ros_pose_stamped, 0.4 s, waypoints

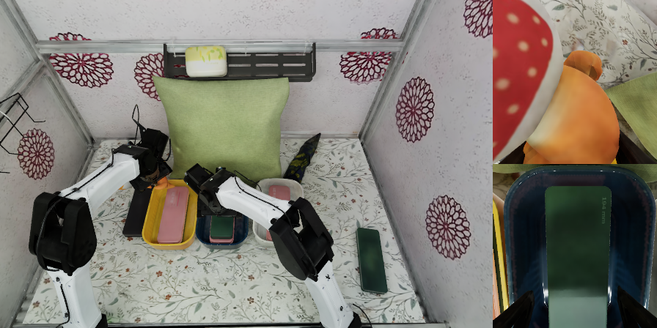R 359 2 89, 34 -1 -94, -3 -100 0, 86. L 464 234 124, 42 23 -88, 64 -76 10, 68. Camera -108 -69 878, 64 -1 -77, -2 -100 0
right_pose: {position: {x: 0.3588, y: 0.0017, z: 0.0893}, orientation: {x: 0.985, y: -0.014, z: 0.172, w: 0.003}}
right_gripper: {position: 0.0856}
left_pose: {position: {x: 0.4636, y: 0.2338, z: 0.1238}, orientation: {x: -0.906, y: -0.342, z: -0.246, w: 0.036}}
left_gripper: {position: 0.0684}

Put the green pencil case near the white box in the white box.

right_pose: {position: {x: 0.3060, y: -0.1599, z: 0.1272}, orientation: {x: 0.986, y: -0.035, z: 0.162, w: 0.008}}
right_gripper: {position: 0.0858}
left_pose: {position: {x: 0.3358, y: 0.1269, z: 0.1550}, orientation: {x: -0.929, y: -0.251, z: -0.271, w: -0.012}}
left_gripper: {position: 0.0279}
